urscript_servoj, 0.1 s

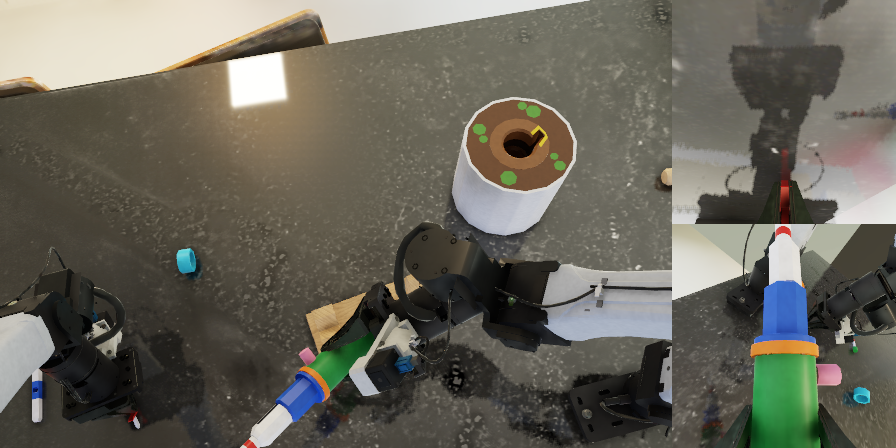R joints 56 85 37 21 -40 -49, 128 33 157, -15 92 -36, 82 32 47, 40. L joints 1 92 43 -58 2 -7, 164 344 17, -28 -4 -96, 14 -99 0, 7. Camera 5 8 844, 39 -2 -92, -24 -97 -8
servoj([0.9708, 1.4914, 0.6500, 0.3618, -0.7001, -0.8524]) # right
rq_move(145) # right
servoj([0.0089, 1.6006, 0.7440, -1.0043, 0.0333, -0.1202]) # left
rq_move(237) # left

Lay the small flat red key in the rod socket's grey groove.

rq_move(255) # right
servoj([0.0079, 1.5665, 0.7824, -1.0697, 0.0424, -0.1181]) # left
rq_move(255) # left
